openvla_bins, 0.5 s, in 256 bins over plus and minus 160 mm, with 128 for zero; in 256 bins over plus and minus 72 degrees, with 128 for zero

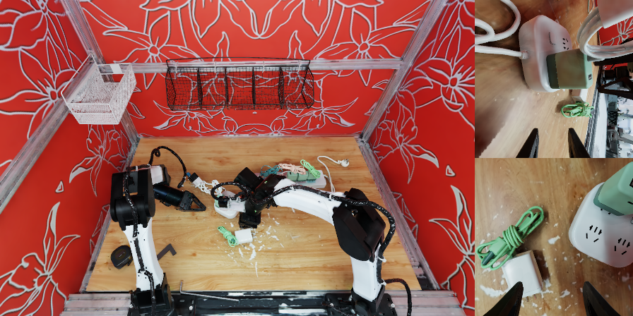R 21 216 876, -33 57 75, 11 -77 63, 63. L -138 193 926, 86 42 28, 41 -25 -88, 30. Camera 880, -1 -65 -76

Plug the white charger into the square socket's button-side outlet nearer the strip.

143 143 123 124 126 110 174 128 128 128 128 128 128 80
